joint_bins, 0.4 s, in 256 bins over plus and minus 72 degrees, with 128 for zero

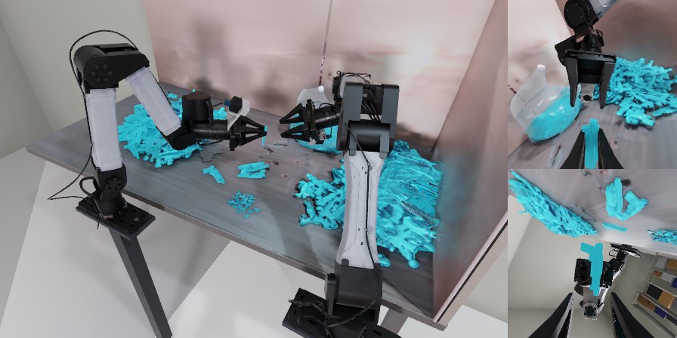R joints 20 137 122 -76 -68 61, 379 -1 164, -33 87 -36, -77 -47 -43, 44. L joints -24 100 30 66 33 22, 344 52 156, 54 -84 -7, -81 -49 -33, 15. Camera -314 -297 602, 68 39 -62, 50 -87 0

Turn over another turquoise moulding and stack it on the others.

128 129 131 125 128 126 117 128 129 128 129 129 128 24
